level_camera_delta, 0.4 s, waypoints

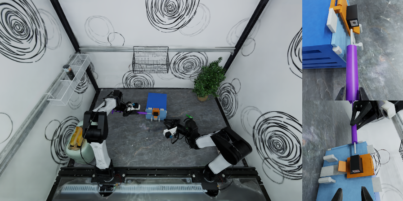R 105 762 434, -80 17 58, 6 -93 35, 26. L -99 767 518, 74 66 9, -7 20 -98, 16. Camera 888, 0 77 64, 100 -1 0

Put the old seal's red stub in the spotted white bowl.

R500501536537499485501 L500496501501500500484
